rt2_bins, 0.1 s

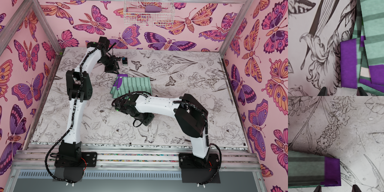R 206 -48 72, 27 -32 -91, -70 -71 4, 31. L 528 139 55, 12 -45 -88, -99 0 -14, 32. Camera -183 -13 926, 52 -1 -86, 1 -100 2

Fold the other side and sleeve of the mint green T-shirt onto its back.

0 128 128 126 129 129 129 166 128 128 126 128 128 128 166
